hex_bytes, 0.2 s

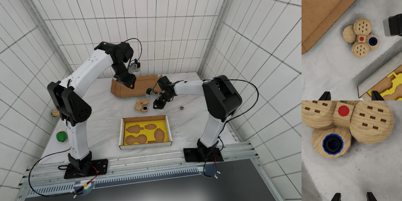R 32 623 500, -45 87 18, 43 3 90, 29. L -121 446 506, 17 96 24, 80 1 -60, 44. Camera 675, 0 75 66, 100 0 0

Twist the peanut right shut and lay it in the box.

7748517B18008077F7B428568719517E178D86783A
